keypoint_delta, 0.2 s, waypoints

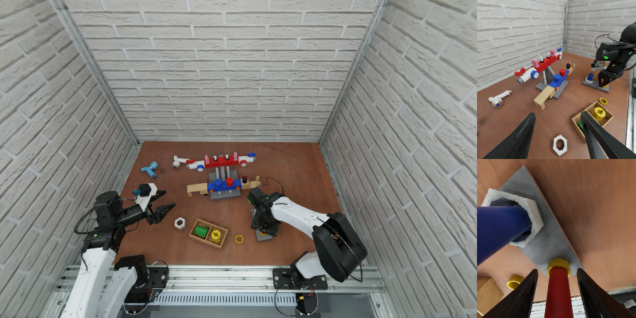R 106 849 313, -2 100 0, 94 2 -35, 55. L -269 662 359, 73 28 63, 65 1 -76, 64. Camera 889, 0 77 64, 100 0 0

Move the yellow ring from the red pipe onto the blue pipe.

R501505501506501494498498498 L500500500503500497497499504
